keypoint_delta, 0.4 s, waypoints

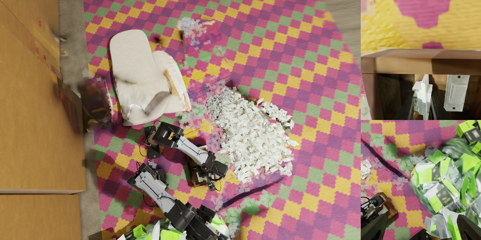R 105 979 -129, 43 88 -21, -46 1 -89, 92. L 146 1263 110, 5 98 -18, -97 1 -25, 22. Camera 1292, 0 95 32, 100 0 0

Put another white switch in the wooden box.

R500500500 L499503500518499503476500492
